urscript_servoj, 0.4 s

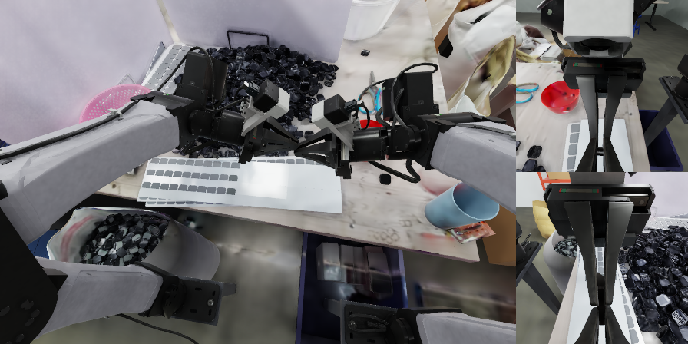R joints 10 90 55 -26 -68 -59, 291 -16 172, 2 95 -32, 100 -3 -1, 7. L joints -13 88 57 -22 68 51, 291 4 194, 0 -95 -31, -100 0 1, 7. Camera 56 5 553, 43 13 -90, 13 -99 -8
servoj([0.1771, 1.5684, 0.9601, -0.4510, -1.1844, -1.0347]) # right
rq_move(235) # right
servoj([-0.2273, 1.5445, 1.0026, -0.3878, 1.1922, 0.8905]) # left
rq_move(236) # left

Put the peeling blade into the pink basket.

servoj([0.1745, 1.5786, 0.9684, -0.4721, -1.1972, -1.0498]) # right
rq_move(116) # right
servoj([-0.2273, 1.5444, 1.0025, -0.3774, 1.1922, 0.8869]) # left
rq_move(249) # left
